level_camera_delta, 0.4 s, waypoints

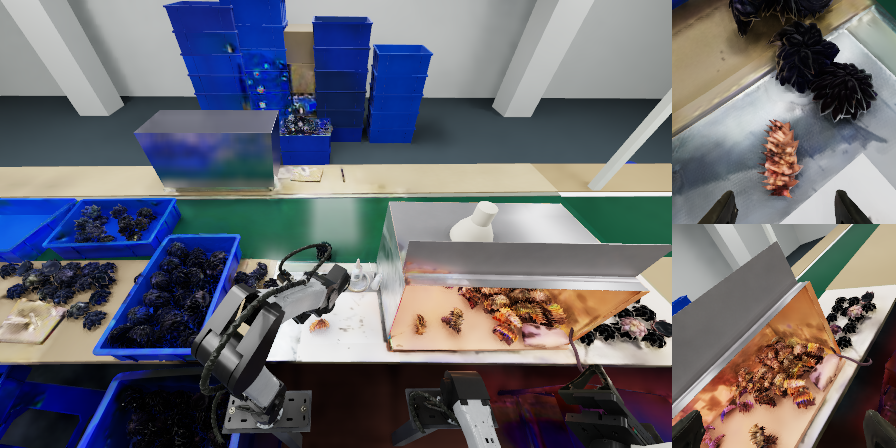R 412 436 82, 67 17 72, 60 45 -66, 93. L -116 736 387, -51 77 38, 60 1 80, 59. Camera 805, 1 71 71, 100 -1 0

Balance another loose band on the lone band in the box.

R500500500 L475550514500499500501
